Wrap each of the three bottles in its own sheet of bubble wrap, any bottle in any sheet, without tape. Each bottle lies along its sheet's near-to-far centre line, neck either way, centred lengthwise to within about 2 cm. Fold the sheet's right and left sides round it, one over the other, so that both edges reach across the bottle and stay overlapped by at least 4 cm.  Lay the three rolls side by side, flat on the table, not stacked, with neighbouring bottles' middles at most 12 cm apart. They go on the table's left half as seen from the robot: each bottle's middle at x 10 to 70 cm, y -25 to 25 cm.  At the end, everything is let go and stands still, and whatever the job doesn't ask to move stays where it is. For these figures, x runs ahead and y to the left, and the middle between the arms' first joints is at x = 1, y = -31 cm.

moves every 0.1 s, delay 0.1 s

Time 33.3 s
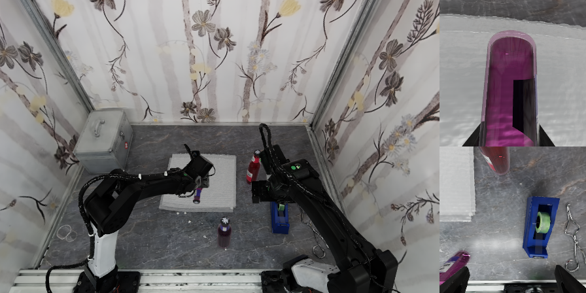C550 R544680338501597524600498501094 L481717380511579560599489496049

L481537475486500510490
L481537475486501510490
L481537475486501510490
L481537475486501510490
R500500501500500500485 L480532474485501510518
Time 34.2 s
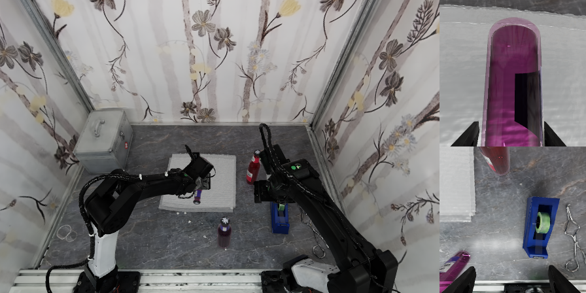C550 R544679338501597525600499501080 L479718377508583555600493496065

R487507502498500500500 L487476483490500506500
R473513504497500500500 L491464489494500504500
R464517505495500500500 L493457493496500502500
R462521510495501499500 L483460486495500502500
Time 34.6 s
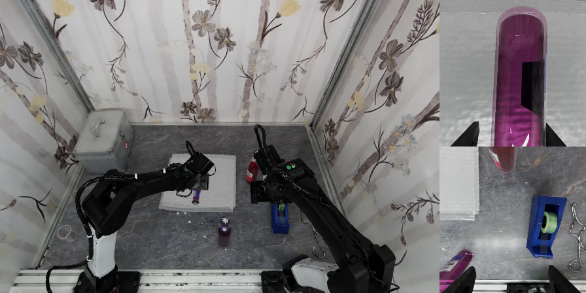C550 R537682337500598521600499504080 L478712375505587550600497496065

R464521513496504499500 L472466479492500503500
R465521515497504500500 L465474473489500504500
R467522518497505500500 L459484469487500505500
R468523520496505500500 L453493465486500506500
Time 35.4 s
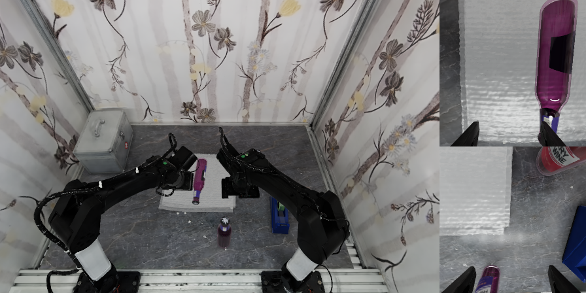C550 R516695348502599511600497500080 L460701361502593536600499497065

R473531522495504501500 L460494464488502502500
R472531520494503501500 L460493464488502502500
R472531518494503500500 L462493465489501502500
R480523511496502500500 L460492464489501502500
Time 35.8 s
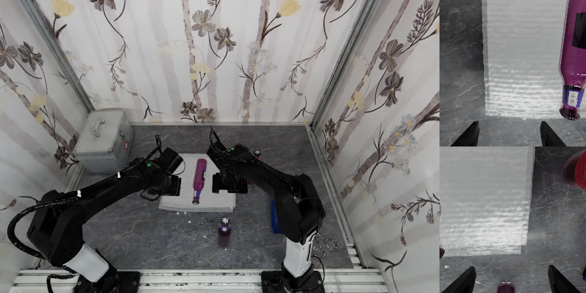C550 R508704356501600506600499497080 L450699354502596530600499497065

R490515502497502499500 L458493462489502502500
R497508497 L462494465489502502500
R499506497 L462496464489502502500
R499507497 L465497464489502502500
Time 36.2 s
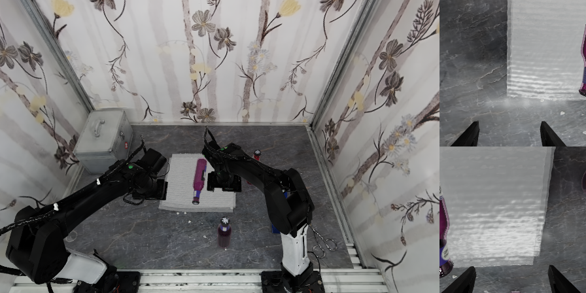C550 R505706358501600506600500496080 L441696348502597525600499498065

R500507497 L466499463489502502500
R500507497 L475499470491502501500
R500507497 L479500472492503501500
R500507496 L481501474492502501500
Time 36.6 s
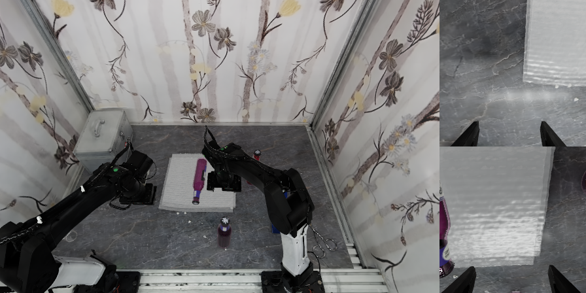C550 R505706358500600506600500496080 L433695342502598521600499497065

R500507496 L481501475492502502500
R500507496 L483500476493501502500
R500507497 L485500478493501501500
R501507497 L486501479493501501500
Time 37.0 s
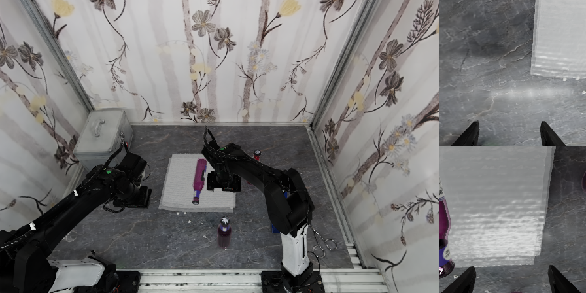C550 R505706358500600506600500496080 L429694339501598519600500497065

R501507497 L486501480493501501500
R501507496 L487501479493501501500
R501507496 L487501479494501501500
R501507496 L490500481494501501500
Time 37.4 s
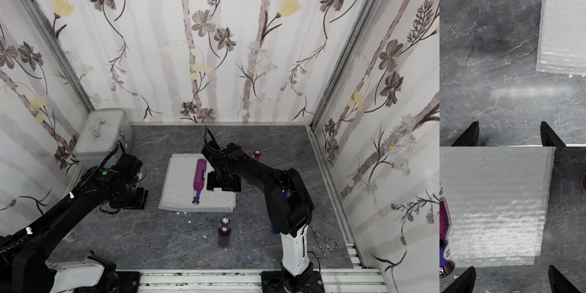C550 R505706358500600506600500496080 L426694337500598518600500496065

R501507496 L492501483494500500500
R501507496 L494501485494500500500
R501507497 L494501486495500500500
R501505497 L495501486495500500500
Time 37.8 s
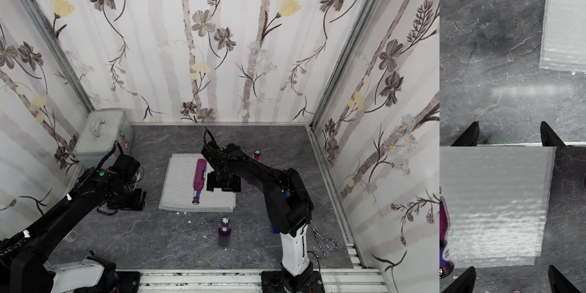C550 R505707357501600505600499496080 L425694336500598518600501496065

R501503498 L495501486495500500500
R501501498 L495501486495500500500
R501501499 L495501486495500500500
R501501499 L495501486495500500500
R502501499 L495501486495500500500
R501501499 L495501486495500500500
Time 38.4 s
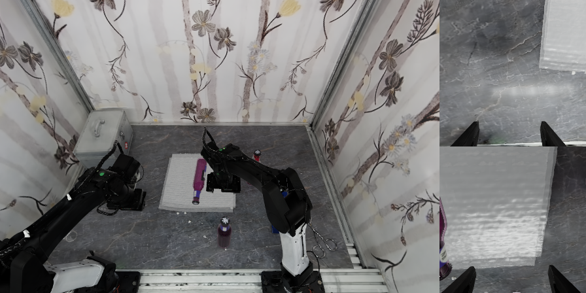C550 R505707357502600505600499496080 L425694336500599517600501496065

R501501499 L496501488496500500500
R501501499 L498501492497500500500
R501501499 L499501496
R501501499 L499501498
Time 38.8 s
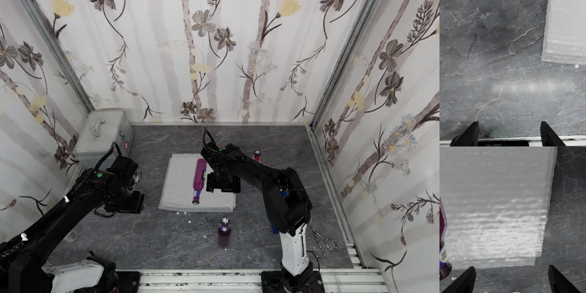C550 R505707357502600505600499496080 L424694333500599514600500496065

R501501499
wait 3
R494514500
R487527500
R486529501500501500500
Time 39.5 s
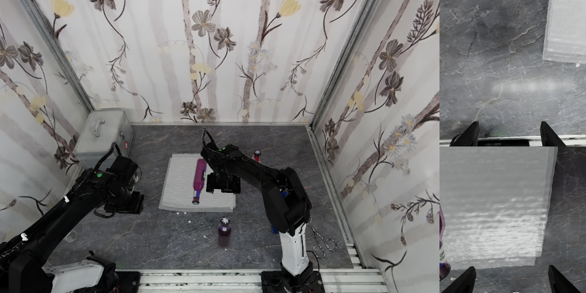C550 R504709357502600504600498496080 L424694333500599514600500496065

R491531501
R497529502
R501527501500501500500
R503527499498501499500
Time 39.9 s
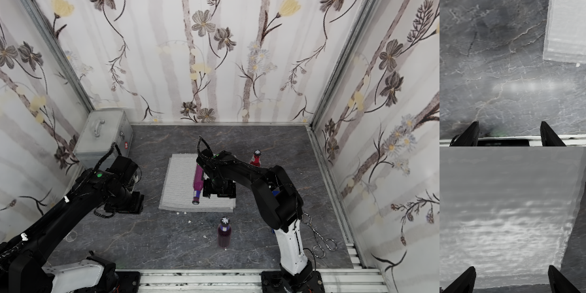C550 R502719356503600503600497495080 L424694333500599514600500496065

R502527495496501499500
R502527491495500500500
R502531487493500500500
R503531487493500499500
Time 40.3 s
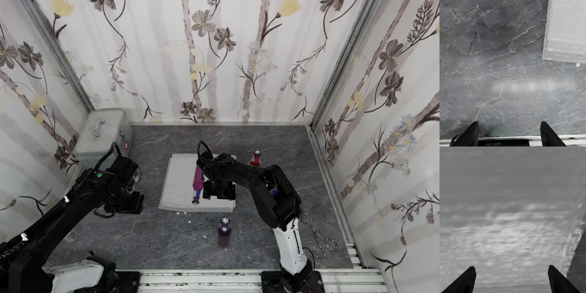C550 R501720356503600502600497495080 L424694333500599514600500496065

R504535485492500498500
R505537483491500497500
R506540482491500497500
R506542481490500497500
R506544479490499497500
R506547478489499497500
R506549476488499497500
R506548476488499497500
R506548477488499497500
R505548477489499497500
R505548477489499497500
R506548477488499497500
R505547478489499497500
R505547477489499497500
R506548477488499497500
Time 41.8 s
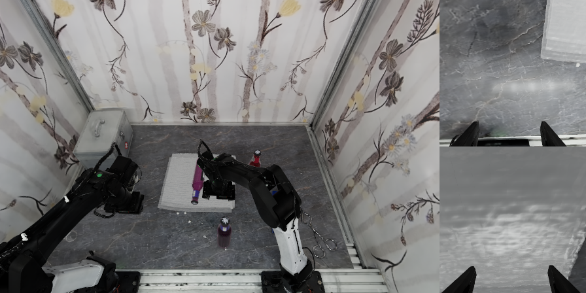C550 R501721356501600501600499495080 L424694333500599514600500496065

R505548477489499497500
R505547477489499497463
R506548477489499497463
R506549476488499497479
R508547476488499496500
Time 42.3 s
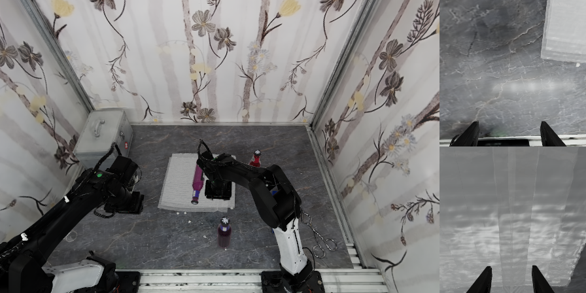C550 R500721356500600502600500495044 L424694333500599514600500496065

R508545477489499496500
R508546477488499496500
R508546477488499496500
R508546477488499496500
R504535483492499497500
R498524490497499499500
R494513496501499501500
R489503503504499503500
R489503502504499503500
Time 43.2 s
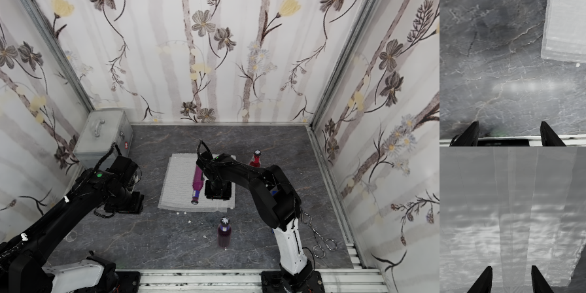C550 R500720356501600502600500495043 L424694333500599514600500496065

R489504502503499503500
R490504502503499503500
R491504502502499503500
R492504502502499503500
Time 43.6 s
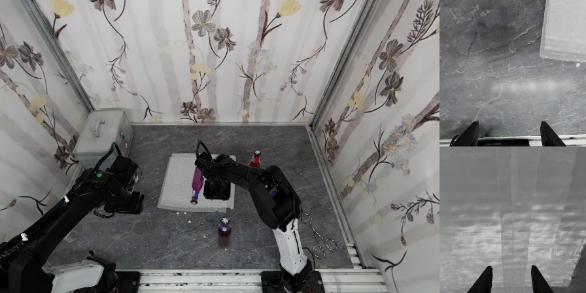C550 R499720356501600504600500495043 L424694333500599514600500496065

R493504502502499503500
R493504502502499503500
R493504502502499503500
R497497501503500500521
R501490500504500497521
R503477501508500497512
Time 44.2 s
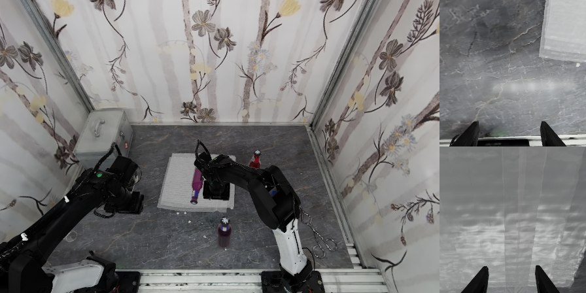C550 R497720356500600505600501496063 L424694333500599514600500496065

R507465503511501497500
R521463503513501498500
R533466503514501499500
R537482502510501498500
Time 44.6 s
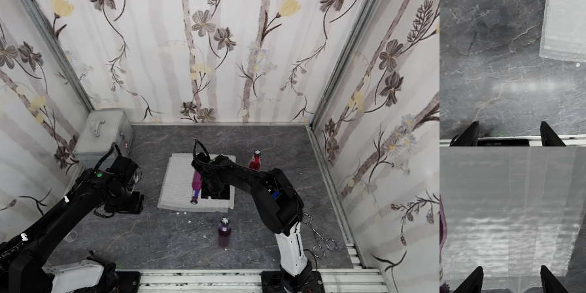C550 R499715355501599512600499496063 L424694333500599514600500496065

R531496505507501498500
R519510509506500499500
R510516507505499500500
R505509507505499501500
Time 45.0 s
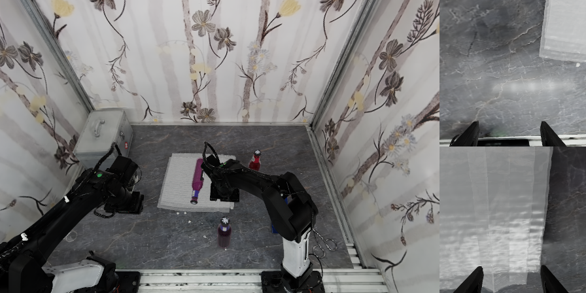C550 R507716354504599515600497494063 L424694333500599514600500496065

R504507505503499500500
R506508502501499498500
R509511498499499497500
R510512496498499496500
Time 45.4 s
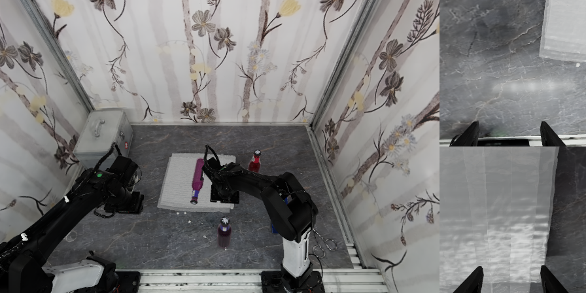C550 R507719355502599517600499494063 L424694333500599514600500496065

R511512495497499496500
R511512494497499496500
R512514493496499496500
R512516491495499495500
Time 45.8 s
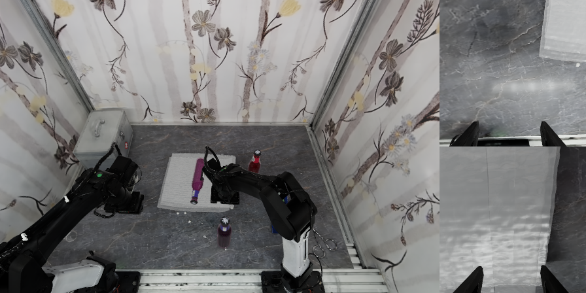C550 R507720354503599517600498494063 L424694333500599514600500496065

R513517490495499495500
R513517490495499495500
R513517491495499495500
R513517491495499495500
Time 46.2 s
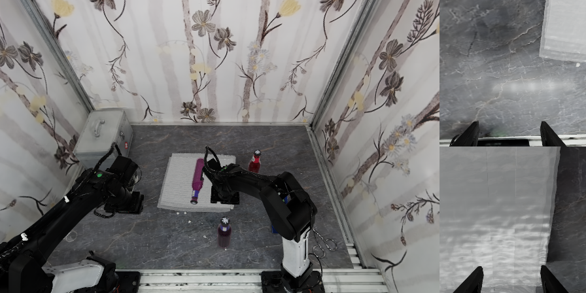C550 R507720354503599517600498494063 L424694333500599514600500496065

R513517491495499495500
R513517491495499495500
R513517491495499495500
R513517491495499495500
R513517491495499495500
R511517491495499495460
R508517491495499495460
R510515490495499494460
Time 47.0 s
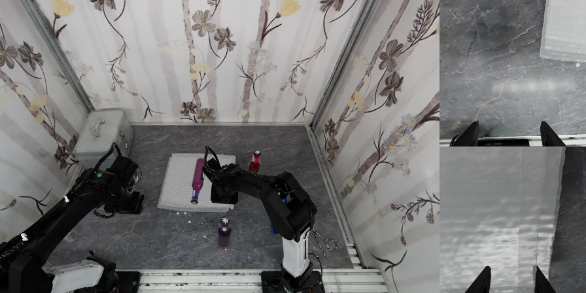C550 R505720355500598518600501494026 L424694333500599514600500496065

R512513489494500493474
R512512489494499494480
R511510489494499494480
R511510489494499494480
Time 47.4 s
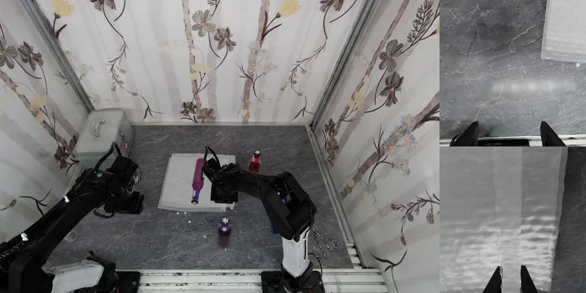C550 R506720355502598517600499494021 L424694333500599514600500496065

R511510489494499494490
R511510489494499494490
R511510490495499495490
R510510489495499495490
R511510489495499495490
R511510490495499495490
R511510489495499495490
R510510489495499495505
R511510489495499495500
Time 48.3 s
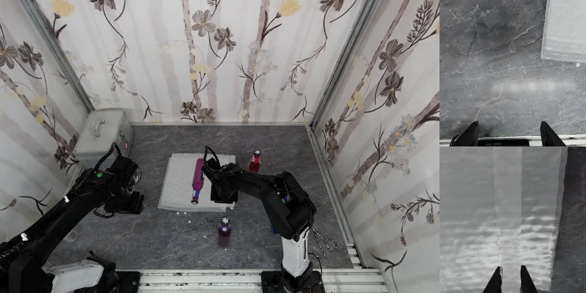C550 R506720355502598517600499494021 L424694333500599514600500496065

R511510489495499495500
R511510490495499495500
R511510490495499495500
R511510490495499495500
R510510489495499495500
R510510489495499495500
R511510490495499495500
R510510490495499495500
R510510490495499495500
R510510490495499495500
R510510490495499495500
R510510490495499495490
R510510490495499495490
R510510490495499495490
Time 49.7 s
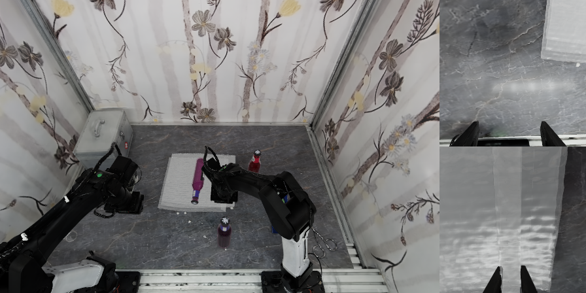C550 R506720355502598517600499494021 L424694333500599514600500496065

R510510490495499495490
R510510490495499495490
R510510490495499495490
R510510490495499495490
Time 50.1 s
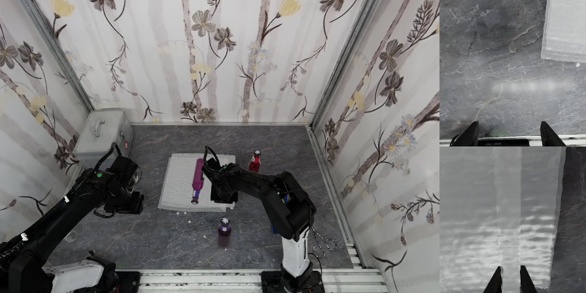C550 R507720355504598517600497494011 L424694333500599514600500496065

R508510491495499496489
R507510490495499497490
R506511490495499498500
R504511491495499498500
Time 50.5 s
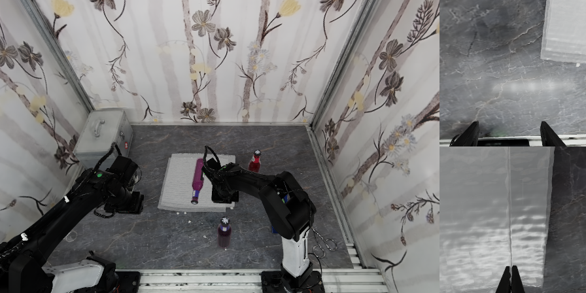C550 R508720355506598517600496493003 L424694333500599514600500496065

R504511491495499498500
R504511491495499498500
R499490495499499500498
R494470500504499503498
R485452500504499503498
R476435501503499503498
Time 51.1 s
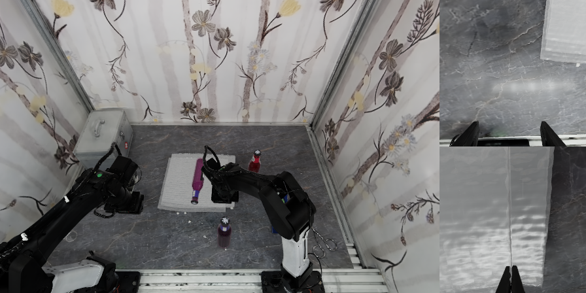C550 R507718355507598517600494493003 L424694333500599514600500496065

R466430502503499504498
R462436501503499503498
R465454500
R467470501
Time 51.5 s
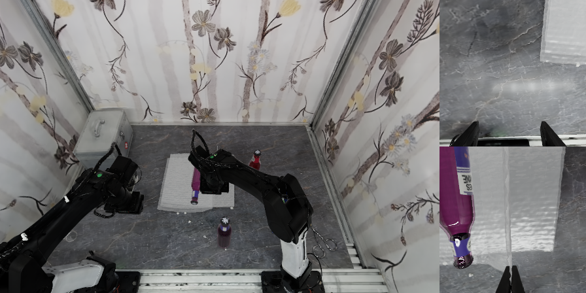C550 R493698356500598519600501496002 L424694333500599514600500496065

R481484501501502497498
R480488502501502497498
R475488503502502498498
R478489504502502499498
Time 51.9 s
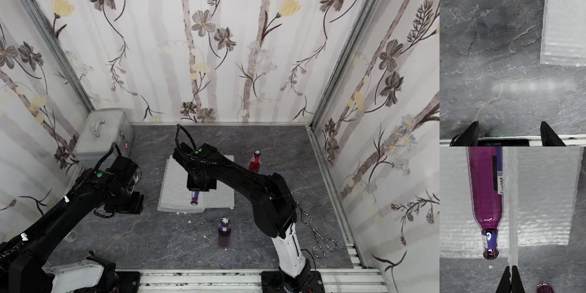C550 R483696356502598518600498497003 L424694333500599514600500496065

R477497503502502499498
R478502504502503499498
R473507505502503500498
R474512505502503500498
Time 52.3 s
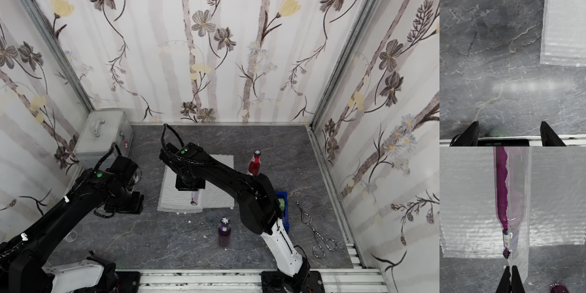C550 R474698356503598518600498497003 L424694333500599514600500496065

R484509505502503500498
R489507505503503501498
R492505505503503501498
R492506505503503502498
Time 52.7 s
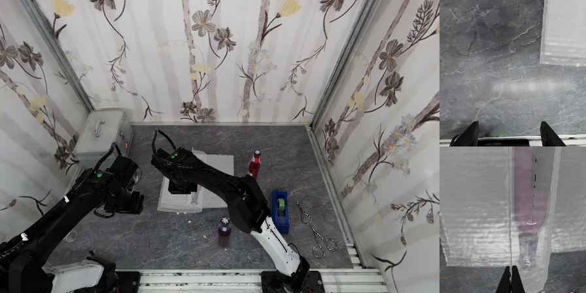C550 R470703356505598518600496497002 L424694333500599514600500496065

R492507504502502502498
R493506504502502502498
R495505504502502502498
R496507504502502502498
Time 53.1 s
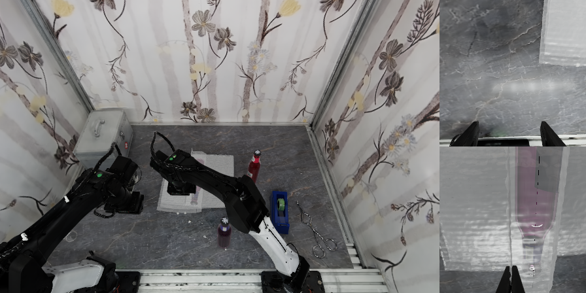C550 R468706356505598518600496496002 L424694333500599514600500496065

R496508504502502502498
R496509504502502502498
R496506504502502502498
R496503504502502502498
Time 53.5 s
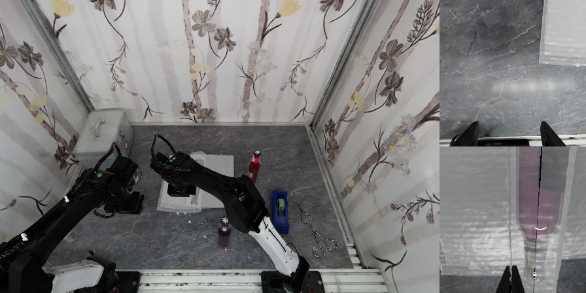C550 R468709356505598518600496496003 L424694333500599513600500496065

R496501504502501502498
R497500504502501501498
R497500504502501501498
R498499504502501501498
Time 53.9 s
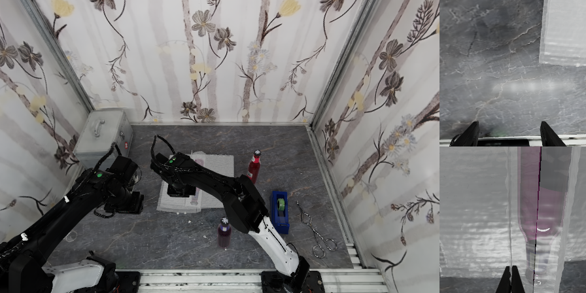C550 R468710356504598518600496496003 L424694333500599513600500496065

R498499504502501501498
R498498504502501501498
R498498504502501501498
R498498504502501501498
R498498504502501501498
R498498504502501501498
R498498504502501501498
R498498504502501501498
R498498504
R498498504
R498497504
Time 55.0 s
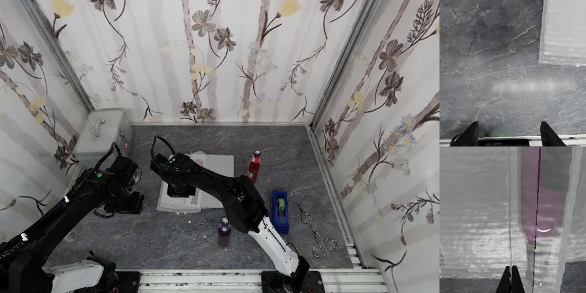C550 R468710356504598518600496496003 L424694333500599513600500496065

R499497503
R499497503
R499497503
R499497503
R499497503
R499497503
R499497503
R499497503
R499497503
R495493503502500501514 L500500500500500500515
R492489504502500501512 L500500500500500500515
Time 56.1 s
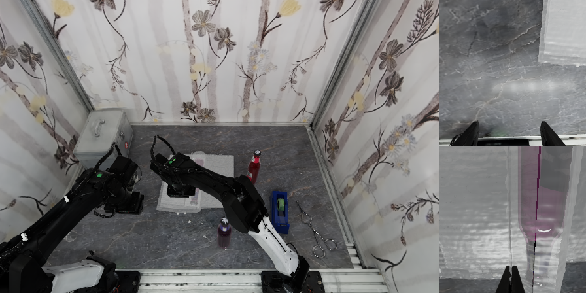C550 R467710356504598518600497495003 L424694333500599513600500496068

R491479503502500501509 L500499500500500500508
R496472498
R501469494500500497500
R506468492500500495500
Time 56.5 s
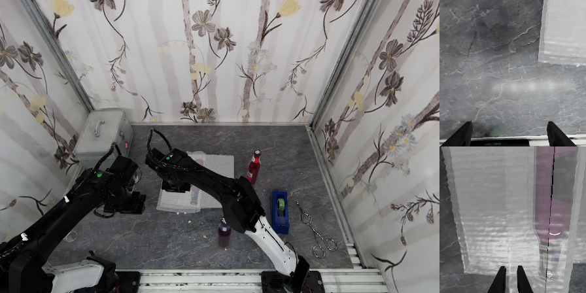C550 R461701360498597524600503494014 L424694333500599513600500496080

R508484490499499494500
R509498490497499493500
R511523490494499493500
R509537493494499494500
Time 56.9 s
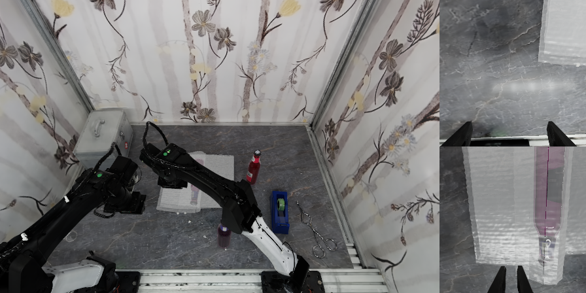C550 R461696359500597526600502494014 L424694333500599513600500496080

R507547494493499496500
R503532497495499499500
R499527500498499503500
R498530499498499503500
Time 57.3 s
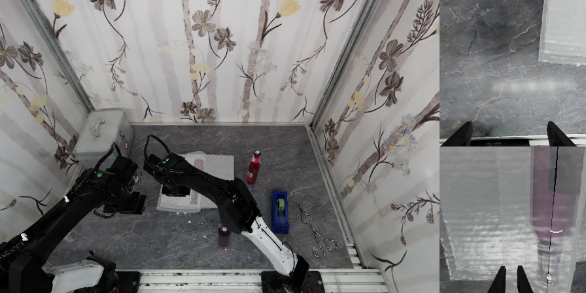C550 R463710357506597522600495494014 L424694333500599513600500496080

R503527497497499502500
R501513498498499503500
R495486500499499504500
R493466499499499503500
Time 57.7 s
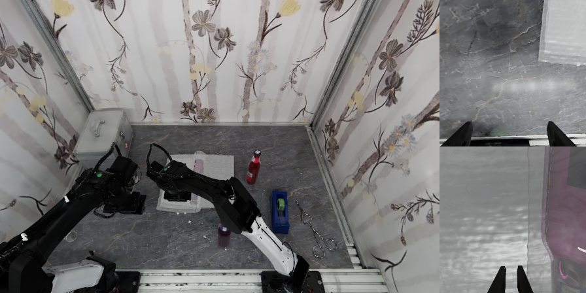C550 R463719357506598521600495494014 L424694333500599513600500496080

R493461498498499502500
R500459496500499500500
R511466491500499496500
R516482487498499493500
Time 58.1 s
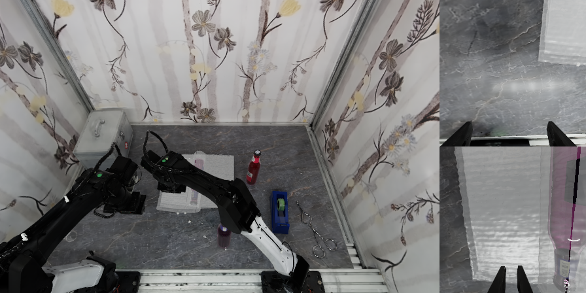C550 R458706360498596526600503494014 L424694333500599513600500496080

R513487489498499494500
R509490492498499497500
R508492494498499498500
R507493495
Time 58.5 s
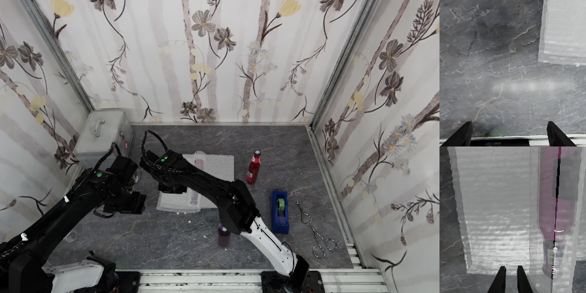C550 R460704359502597526600499494014 L424694333500599513600500496080

R507493495
R507493496
R507493496
R507493496
R507493496
R506493496
R507493496
R506493496
R506493496
R506493496
R506493496
R506493496
R506493496
R505493496
R504493497
